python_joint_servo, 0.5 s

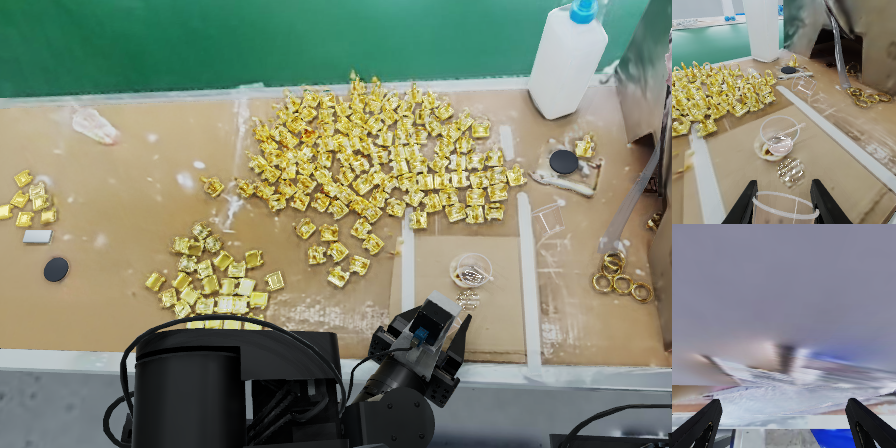R joints -97 94 82 -85 -57 -102, 111 -535 233, 84 -3 -54, 0 -100 5, 95. L joints -81 112 11 76 -46 -17, 167 -35 37, 80 -52 -29, -55 -84 -2, 40. Camera 1 3 696, 39 14 -91, 5 -99 -13
right.servo_j([-1.687, 1.644, 1.434, -1.490, -0.989, -1.785])
right.gripper.move(0.095)
left.servo_j([-1.418, 1.956, 0.196, 1.323, -0.799, -0.305])
left.gripper.move(0.040)

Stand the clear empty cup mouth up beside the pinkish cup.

left.servo_j([-1.419, 1.945, 0.198, 1.324, -0.799, -0.309])
left.gripper.move(0.059)
